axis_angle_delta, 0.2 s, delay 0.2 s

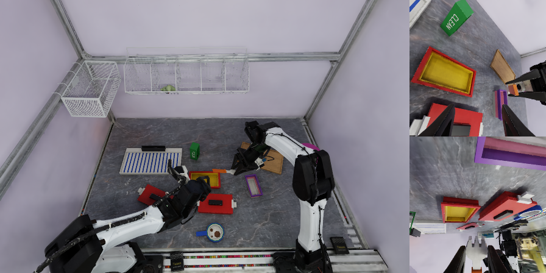R 335 -85 111, -24 56 -79, -95 -31 7, 25. L 267 60 140, 79 -37 -50, 12 -70 70, 57. Camera -118 63 894, 64 -2 -77, -2 -100 1

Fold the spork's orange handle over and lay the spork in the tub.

right position: 0.6 1.4 1.5; rotation: 0.40 0.33 -0.86 12.9; gripper: 0.0
left position: 2.5 -1.1 0.3; rotation: -0.66 -0.22 0.72 10.3; gripper: 5.6
